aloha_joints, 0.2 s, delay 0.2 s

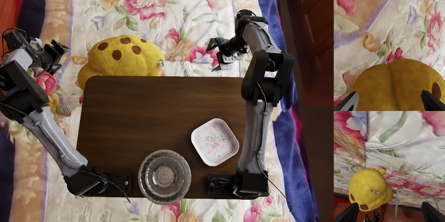R joints -4 157 131 -65 -28 68, 510 -180 407, 2 48 -88, -95 -25 -16, 92. L joints 34 153 116 -29 31 -19, 523 484 398, 57 -23 -79, 54 -62 57, 92. Camera 52 1 1187, 27 1 -96, 2 -100 -1
[0.595, 2.662, 2.025, -0.499, 0.543, -0.336, 1.00, -0.064, 2.735, 2.287, -1.132, -0.494, 1.195, 1.00]

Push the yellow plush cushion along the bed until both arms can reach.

[0.607, 2.876, 2.208, -0.446, 0.593, -0.404, 1.00, -0.069, 2.893, 2.354, -0.895, -0.548, 1.361, 1.00]
